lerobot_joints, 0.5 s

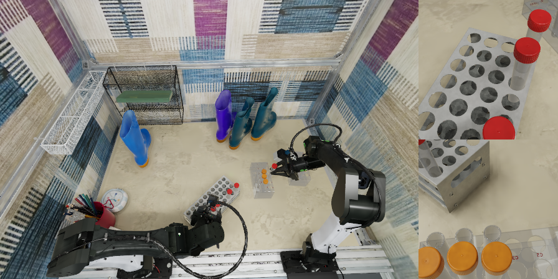R joints -10 99 69 -64 -56 -94, 316 -217 139, 10 82 -57, 99 -13 -2, 15. L joints -82 66 31 -9 -47 -34, 164 44 136, 78 -38 -49, -44 -90 -2, 42. Camera -107 58 887, 63 -1 -78, -3 -100 -1
{"right_j1.pos": -10.2, "right_j2.pos": 99.3, "right_j3.pos": 69.5, "right_j4.pos": -63.5, "right_j5.pos": -55.7, "right_j6.pos": -94.3, "right_grip.pos": 16, "left_j1.pos": -81.9, "left_j2.pos": 66.0, "left_j3.pos": 30.8, "left_j4.pos": -9.3, "left_j5.pos": -46.8, "left_j6.pos": -34.2, "left_grip.pos": 45}

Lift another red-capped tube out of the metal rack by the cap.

{"right_j1.pos": -9.7, "right_j2.pos": 99.7, "right_j3.pos": 69.5, "right_j4.pos": -62.0, "right_j5.pos": -55.5, "right_j6.pos": -93.7, "right_grip.pos": 11, "left_j1.pos": -81.5, "left_j2.pos": 66.5, "left_j3.pos": 29.2, "left_j4.pos": -7.5, "left_j5.pos": -45.2, "left_j6.pos": -33.3, "left_grip.pos": 45}
